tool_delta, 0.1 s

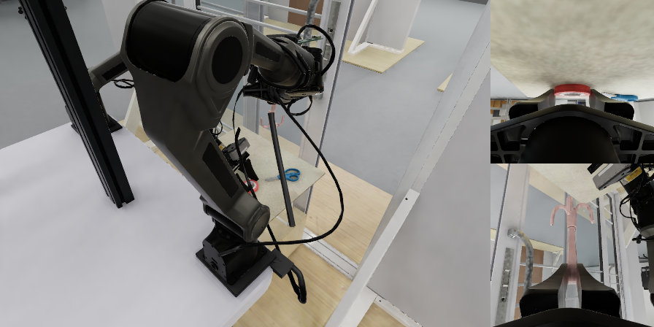R 73 332 617, -7 57 82, -100 0 -9, 10. L 20 667 665, 71 57 -41, 51 -1 86, 49. Camera 1276, 1 66 75, 100 -1 0

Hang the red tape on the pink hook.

R500500500500500500490 L466504477500499500489
